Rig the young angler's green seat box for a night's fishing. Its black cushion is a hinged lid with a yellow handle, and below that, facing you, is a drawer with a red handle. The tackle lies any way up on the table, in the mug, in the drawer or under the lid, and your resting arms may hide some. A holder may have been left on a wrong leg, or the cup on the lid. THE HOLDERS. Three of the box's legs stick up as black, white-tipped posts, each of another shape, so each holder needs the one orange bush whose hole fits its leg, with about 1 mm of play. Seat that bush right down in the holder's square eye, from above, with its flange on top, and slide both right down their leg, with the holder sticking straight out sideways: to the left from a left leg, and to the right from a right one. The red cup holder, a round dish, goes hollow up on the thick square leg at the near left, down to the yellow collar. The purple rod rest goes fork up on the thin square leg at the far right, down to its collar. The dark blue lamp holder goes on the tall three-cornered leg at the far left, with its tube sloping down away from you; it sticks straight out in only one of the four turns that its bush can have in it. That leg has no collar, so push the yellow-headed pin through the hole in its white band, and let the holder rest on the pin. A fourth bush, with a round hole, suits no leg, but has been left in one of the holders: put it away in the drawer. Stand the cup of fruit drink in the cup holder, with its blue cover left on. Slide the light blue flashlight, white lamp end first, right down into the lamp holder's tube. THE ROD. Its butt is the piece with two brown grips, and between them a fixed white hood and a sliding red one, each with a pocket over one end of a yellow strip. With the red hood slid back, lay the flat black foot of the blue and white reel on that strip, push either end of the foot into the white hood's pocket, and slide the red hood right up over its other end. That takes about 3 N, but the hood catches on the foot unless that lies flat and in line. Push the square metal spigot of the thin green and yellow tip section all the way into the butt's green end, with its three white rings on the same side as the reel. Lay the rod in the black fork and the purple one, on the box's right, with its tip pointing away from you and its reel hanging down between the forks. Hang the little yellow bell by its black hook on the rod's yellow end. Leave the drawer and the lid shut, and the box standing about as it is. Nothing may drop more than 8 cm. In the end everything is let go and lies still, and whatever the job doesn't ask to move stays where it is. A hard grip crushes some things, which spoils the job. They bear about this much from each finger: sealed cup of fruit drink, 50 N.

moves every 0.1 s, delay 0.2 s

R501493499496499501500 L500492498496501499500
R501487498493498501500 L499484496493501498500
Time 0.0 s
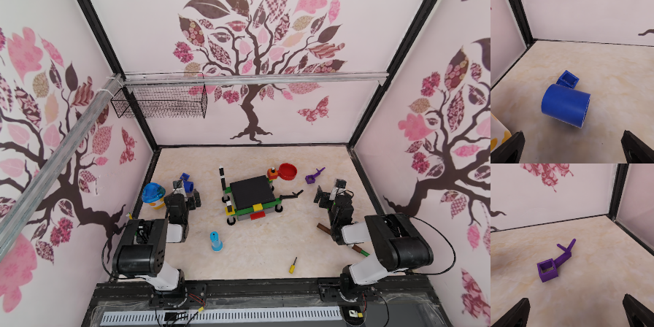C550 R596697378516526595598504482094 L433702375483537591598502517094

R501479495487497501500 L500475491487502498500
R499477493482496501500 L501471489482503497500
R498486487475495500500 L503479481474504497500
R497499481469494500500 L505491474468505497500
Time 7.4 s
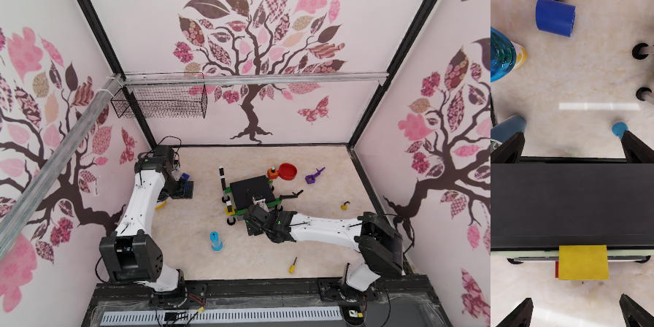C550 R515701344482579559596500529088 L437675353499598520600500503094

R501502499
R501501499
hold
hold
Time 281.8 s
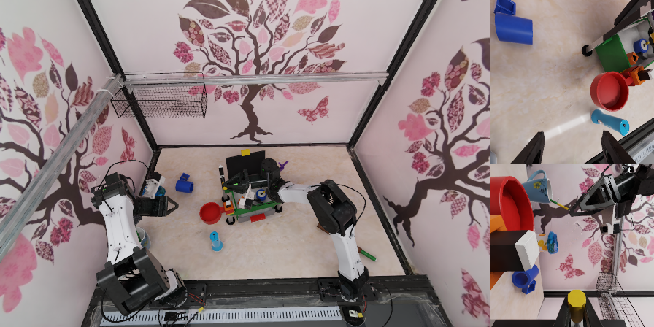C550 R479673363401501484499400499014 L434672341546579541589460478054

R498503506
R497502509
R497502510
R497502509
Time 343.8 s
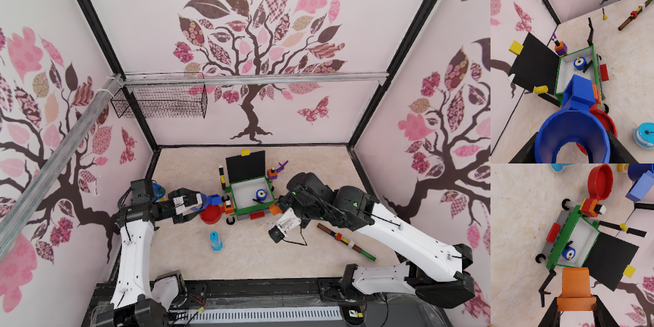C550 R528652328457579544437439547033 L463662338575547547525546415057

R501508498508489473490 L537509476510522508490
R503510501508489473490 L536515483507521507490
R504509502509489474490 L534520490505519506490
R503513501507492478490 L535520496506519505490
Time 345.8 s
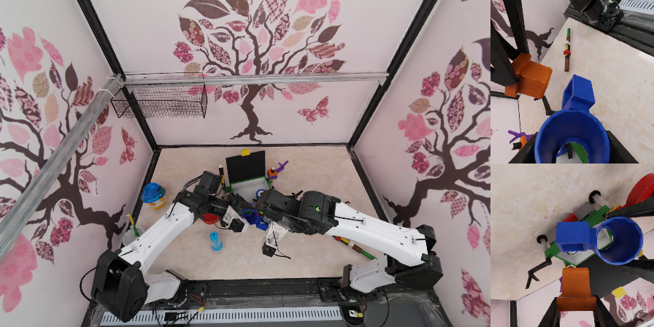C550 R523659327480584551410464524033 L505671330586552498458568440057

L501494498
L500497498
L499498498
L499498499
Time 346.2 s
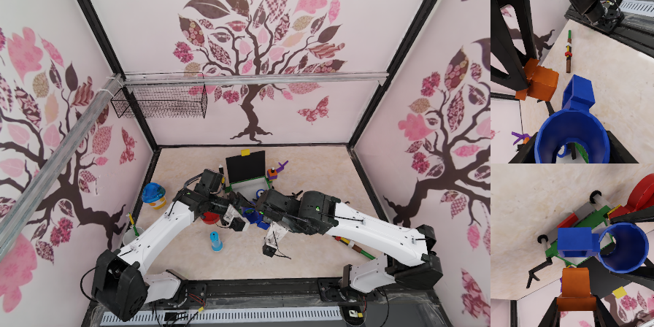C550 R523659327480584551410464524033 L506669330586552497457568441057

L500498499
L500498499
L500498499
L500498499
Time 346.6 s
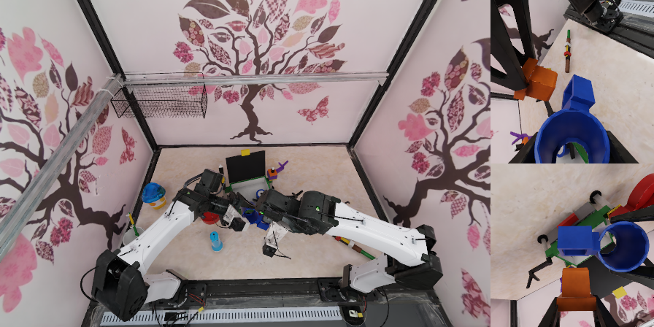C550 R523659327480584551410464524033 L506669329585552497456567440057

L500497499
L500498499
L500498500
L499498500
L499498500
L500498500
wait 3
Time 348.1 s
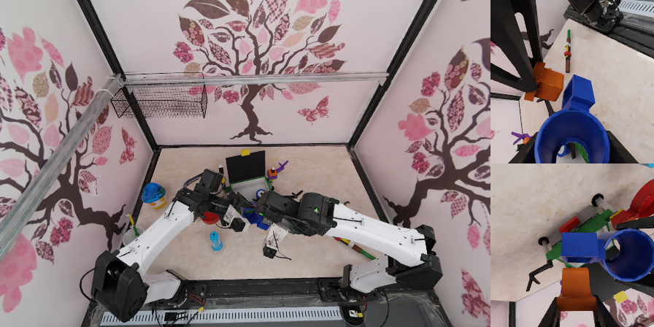C550 R523662326480584550409465522033 L506669329585553497456568441057

R494498498501500505490
R496498499501500504490
R497497499501500504490
R498498500501501502490
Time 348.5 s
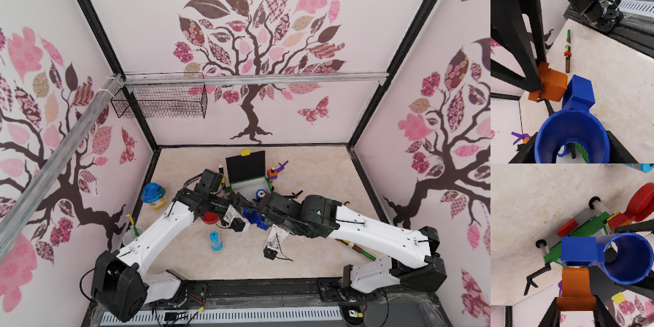C550 R522662325477584550410462521033 L506669329585553497456568441057

R498499502501502501490
R498500502
R498499502
R498499502
R498499502
R498498502
R498498502
R499498502
R499498501
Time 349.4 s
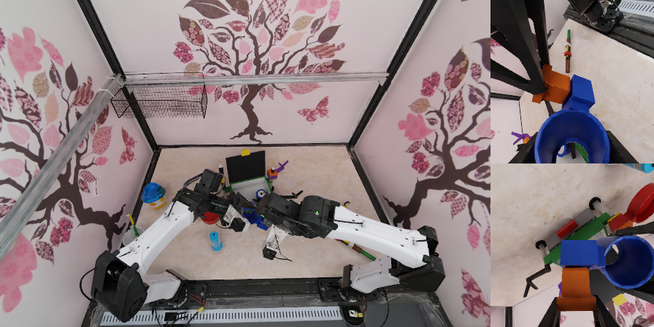C550 R522663326477584550410462521033 L506669329585553497456568441057

R499498501
hold
hold
hold
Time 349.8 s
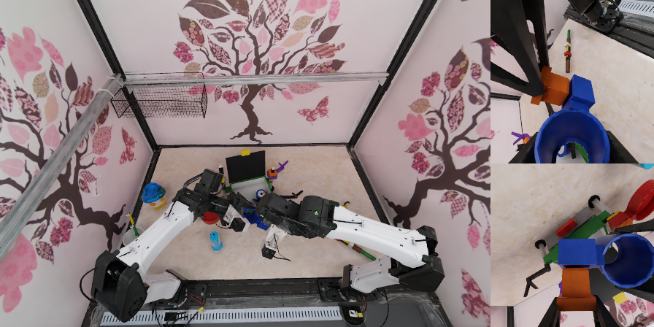C550 R522663326477583551410462522033 L506669329585553497456568441057

hold
R500497499
R500495498501500500490
R500495498
R500496498
R500498500
R500500500
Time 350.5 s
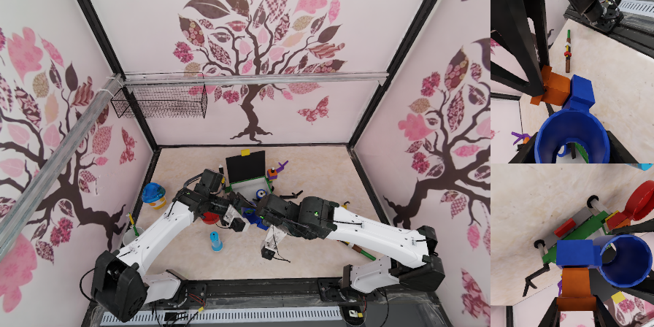C550 R521663326477583551410461522033 L506669329585553497456568441057

R499503500
R498505500
R498506499
R498508499
R499510499
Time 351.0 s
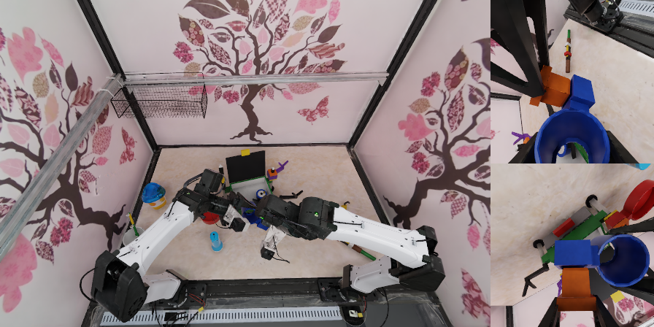C550 R521662326476582552411460522033 L506668329585552497456568441057

R498511499
R498512498
R497513497
R497514496498499498490
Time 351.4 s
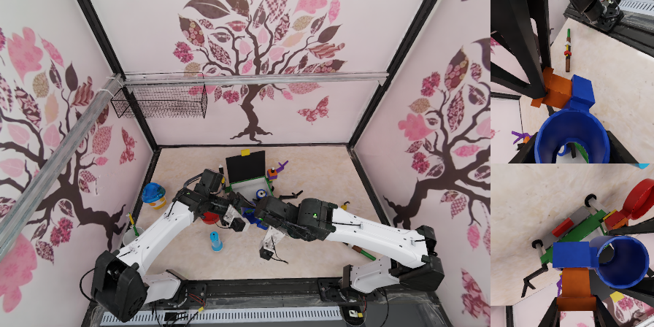C550 R520663326476581553411460522033 L505669329585553498456568441057

R496515496497499498490 L501498498
R497514496497499498490 L501498499
R497513496497498498490 L501497499
R497513495497498498490 L501497499
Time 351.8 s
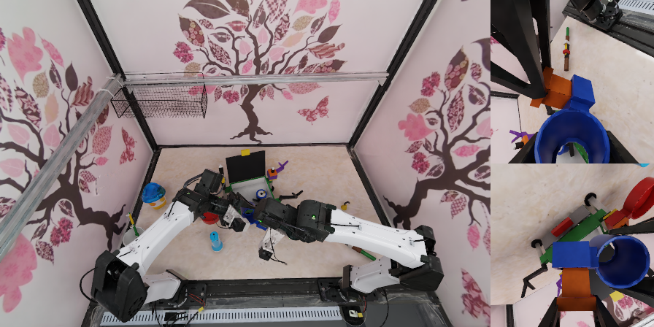C550 R520664326476581554411459522033 L505669329584554498456567440057

R498512495496498498490 L502497498
R498512495496498498490 L502497498
R498512495496498498490 L501497499
R498512495496498498490 L501497499
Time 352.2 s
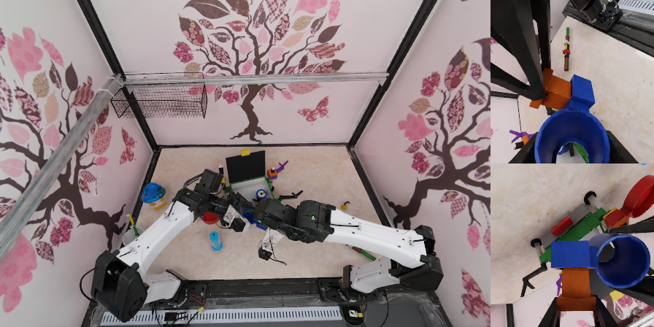C550 R520664326477580555411459522033 L505669329584554498456567440057

R499511495496498498490 L501497499
R499510495496498497490 L502496499500502498490
R499510495496498497490 L502496499501502497490
R499510495496498497490 L502496499501502497490
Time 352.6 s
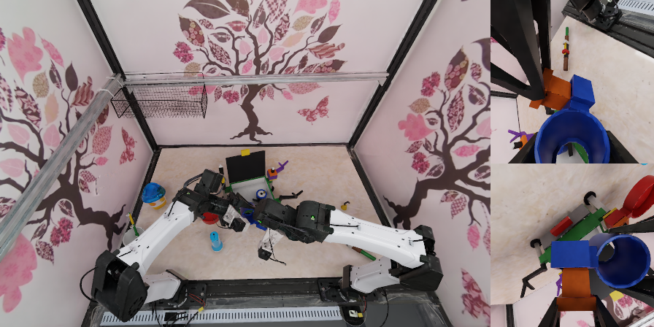C550 R520664326476580555411459522033 L505670329584554498456566440057

R499510495496498498490 L502496499501502498490
R501505495496498498490 L502496499
R502500494496498498490 L502496499
R504496494497498499490 L502496499
R506493493497498500490 L502497500
R508495494497498500490
R510495495497498500490
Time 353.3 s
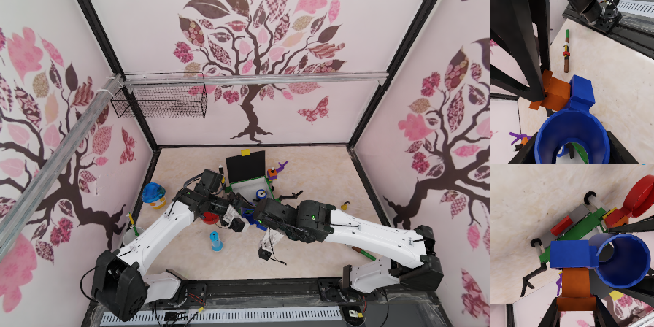C550 R520663326477580555411459522033 L505669329585553497456567441057

R510497496497498499490
R510500496496499498490 L499502502
R509501496496498498490 L498503502
R509501496497498498490 L498503502
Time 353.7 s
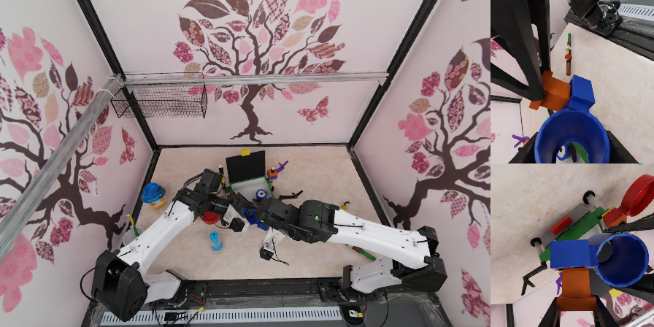C550 R521662326475580555412458521033 L506668329586551496457568441057

R507503495496498498490 L498503502
R505506495496499497490 L498503502
R503508495496499497490 L498503502
R502510495496499497490 L498503502
R502511496496499497490 L498503502
R502510496496499497490 L499503502
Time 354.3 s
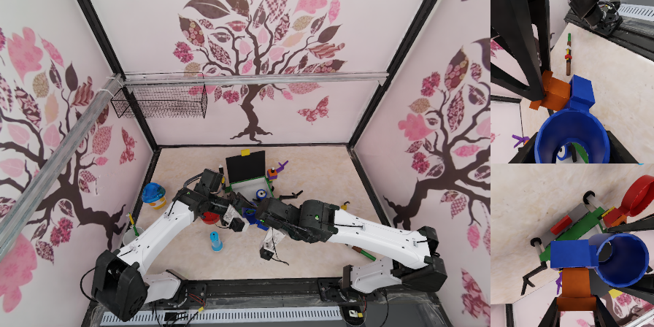C550 R521662326475580555412458521033 L506668329586551496456568441057

R503510496496499497490 L499502502
R503509496496499497490 L499501502
R503508496496499497490
R503508496496499497490
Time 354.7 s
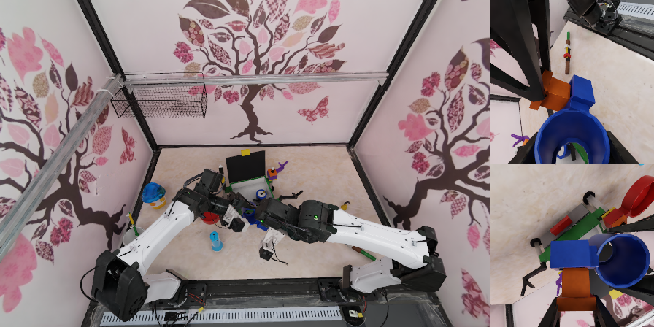C550 R520663326475580555412458521033 L506668329585552496456568441057

R504508496496499497490
R504507496496499497490
R503506496497499497490
R502505496498499498490
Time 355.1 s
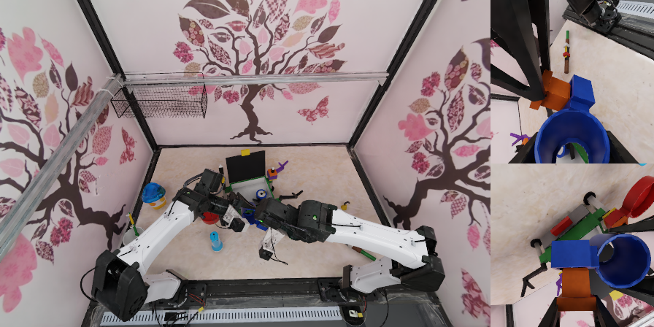C550 R520663326476580555412459522033 L505669329585553496455567441057

R502504496498499498490
R502503496 L501498500
R502498500
R504494502 L498505499
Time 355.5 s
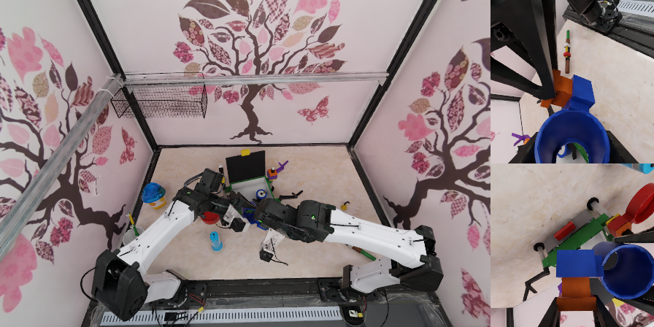C550 R520666325476583551411461522033 L506668329585552497456569442057

R504494502 L498505499498499501490
R504494502 L498505499498499501490
R504494502 L498505499
R503494502 L498505499
R503495501 L498505499
R503495501 L498505499
R502495501 L497505499
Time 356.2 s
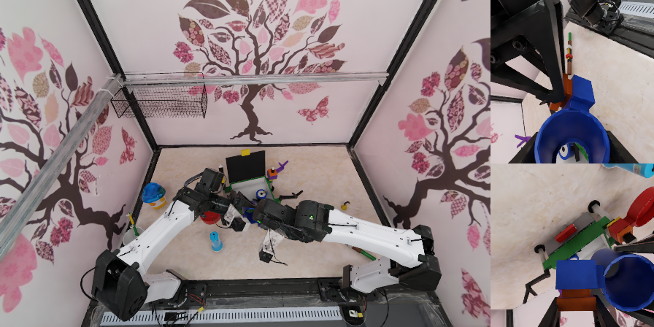C550 R520666325477583550410462522033 L506667329586551496456569443057

R502496502 L497505499
R502496502 L497505499
R502496502 L497505499
R501496502 L497505499
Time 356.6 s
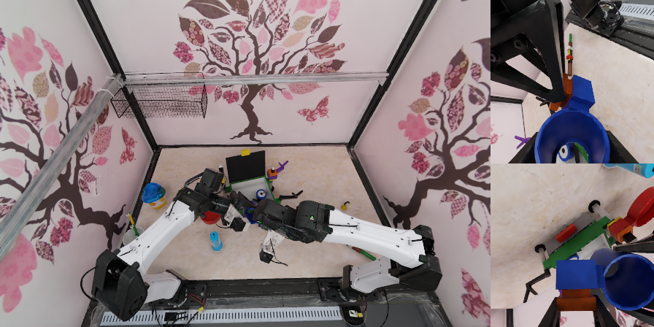C550 R520666324477583551410462522033 L507667329586550496457569443057

R501497502 L497505499499499502490
R499499500 L497505500498499502490
R496501498501500501490 L497505500498499502490
R495503498 L497505500498499502490
R494506498 L498505500
R493509499 L498504501
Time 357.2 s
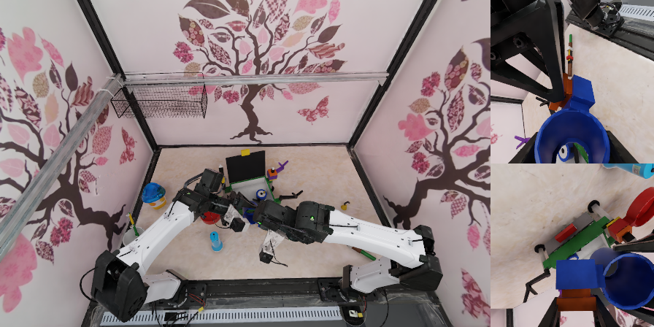C550 R520666324477583551410461522033 L506667329586550496457569442057

R492510499 L499504501
R493509500 L500502502
R493508499 L501499503
R495508500 L502497503
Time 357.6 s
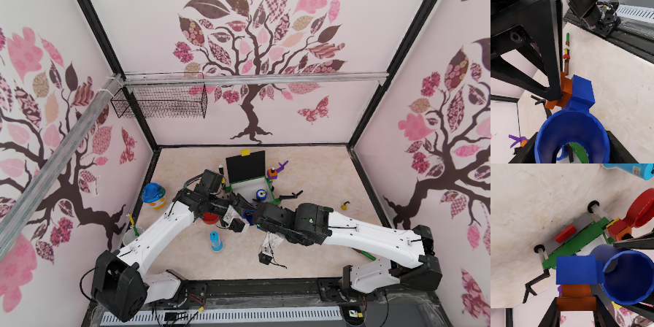C550 R520666324477582552410461521033 L506669328585552495456567440057

R497508502 L502496502
R496508501 L502496502
R496508501 L502496502
R496508500 L502496502
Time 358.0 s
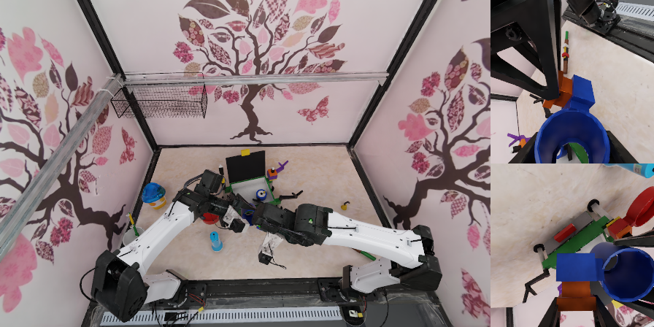C550 R520667324477582553411461521033 L505669328585553496456566440057

R496508500 L502496502
R496508500 L502496502
R495508500 L502496501
R496507499 L502496501
R496506499 L502495501
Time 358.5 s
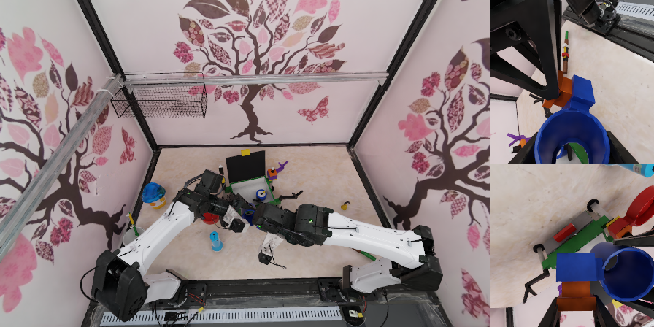C550 R520667324476581553411460521033 L505670328585553496455566440057

R496505499 L502495500
R497504499 L502495500
R497504499 L502495499
R497504499 L502496499
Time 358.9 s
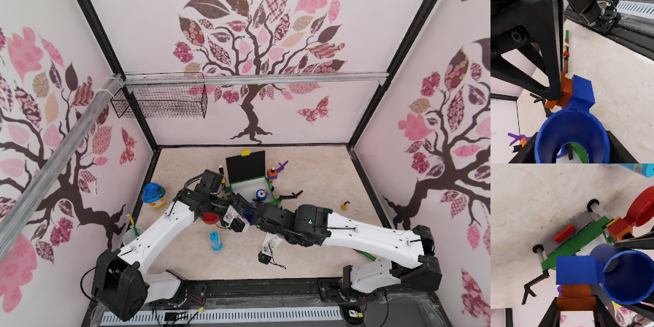C550 R519668324476581553411460521033 L505670329585553496456567440057

R497503499 L502496499
R498503499 L502496499
R498502498 L502496499
R499502499 L501497499
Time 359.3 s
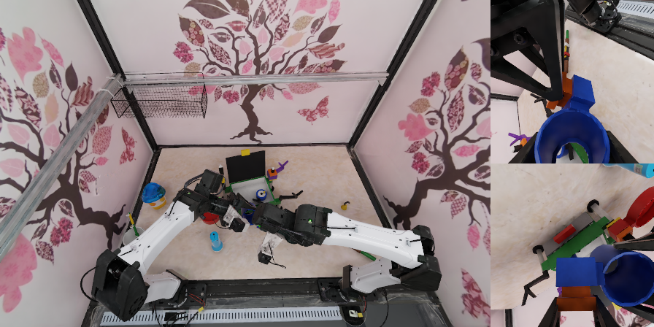C550 R519668324476582553411460521033 L505669329585553496456567440057

L501498499
hold
hold
R500500500500501499522
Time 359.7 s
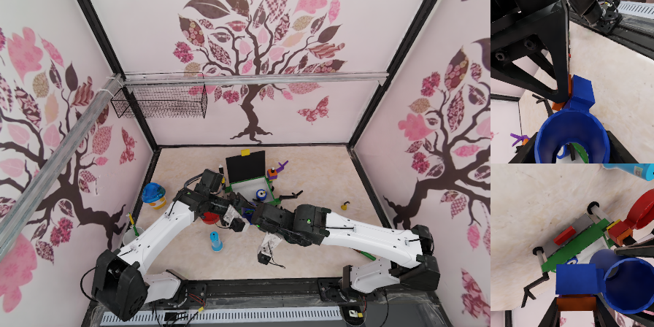C550 R519668324476582552411460521033 L506669329585552496456568441057

R500500500500501499522
R500499500500501499520
R498495503 L500500497
R498495503502501502500 L500500497
R498495503502501502500 L500500497
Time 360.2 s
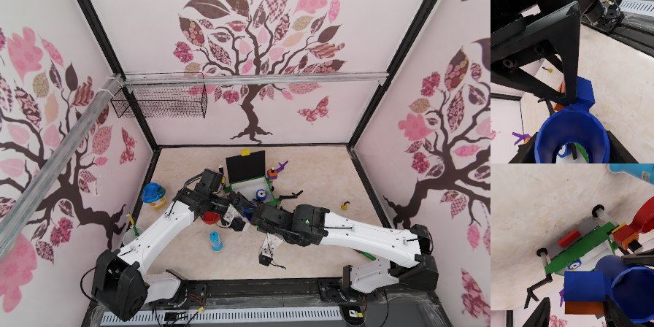C550 R520670323478584550409464521054 L506669330585552497457568441057

R498495503 L500500497
R498495503 L500500497
R498495503 L499500497
R498495503 L499501497
R498496502 L499501497
R498497502 L500501497
R498497502 L499502498
R498498502 L499501499
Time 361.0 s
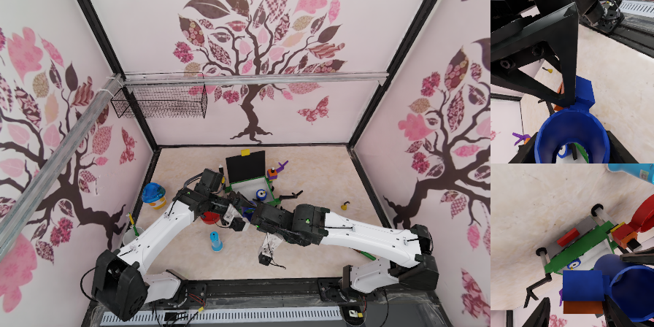C550 R520669324478583550410463522054 L506668329586552497457568441057

R499499501
hold
hold
hold
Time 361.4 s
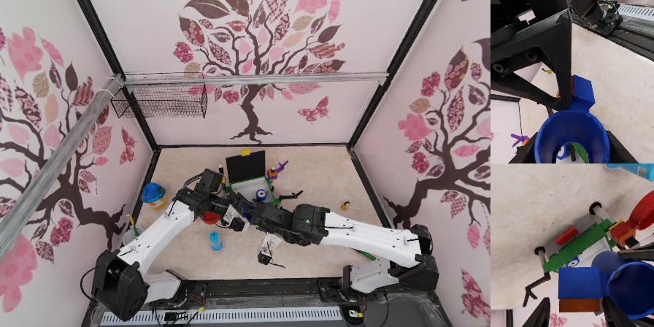C550 R519669324477583551410462522054 L506668329586552496456568441057

hold
R503487493500500501500
R506474486501500503500
R507467483501500504500
R521469485499503504500
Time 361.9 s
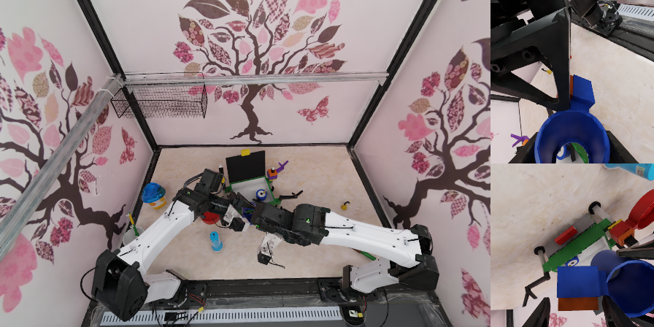C550 R519667324477582552411461522054 L506668329586552496456568440057

R536473489498508504500
R547486498496512506500 L490497504502497498490
R551497506495515508500 L480492508502494495490
R545508509495515508500 L476491509502493494490
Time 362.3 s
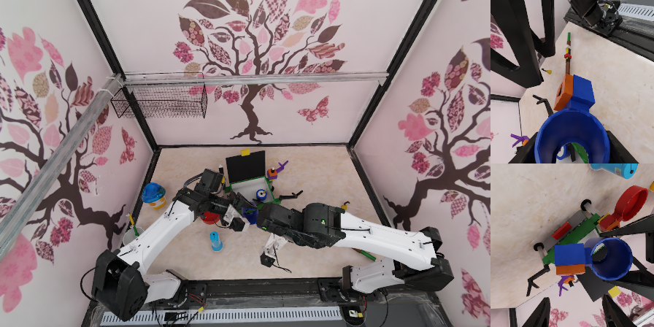C550 R522658320473581553414455524054 L506668329586551496457568441057

R542516509493515508500 L473490511501493492490
R536517509493514510500 L473490512501494491490
R531515509493513510500 L475491513501494492490
R528511508494510511500 L475487512503495492490
